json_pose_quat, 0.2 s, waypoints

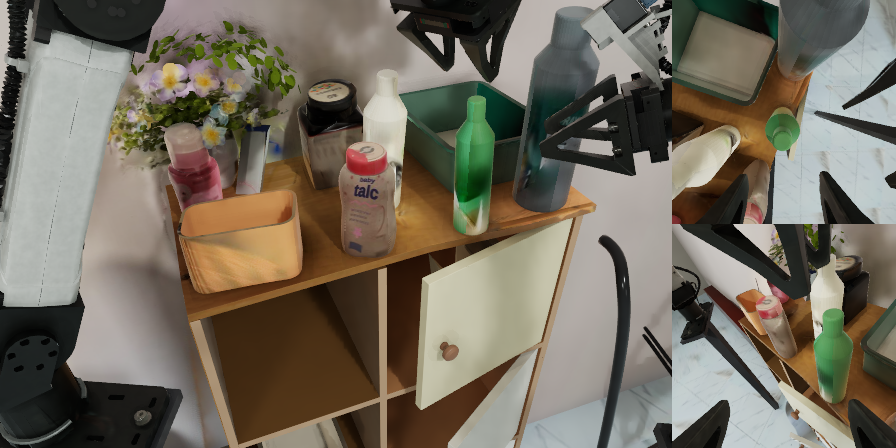R 259 -142 165, 17 92 -35, 94 -25 -22, 85. L 311 -56 219, 26 -29 -92, -66 -75 4, 51. Camera -243 2 428, 79 13 -60, 12 -99 -6
{"right": {"position": [0.259, -0.142, 0.165], "rotation": [0.415, -0.687, -0.450, -0.393], "gripper": 0.085}, "left": {"position": [0.311, -0.056, 0.219], "rotation": [0.090, 0.918, -0.343, 0.177], "gripper": 0.051}}

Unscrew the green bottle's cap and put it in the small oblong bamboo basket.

{"right": {"gripper": 0.084}, "left": {"position": [0.317, -0.062, 0.200], "gripper": 0.050}}
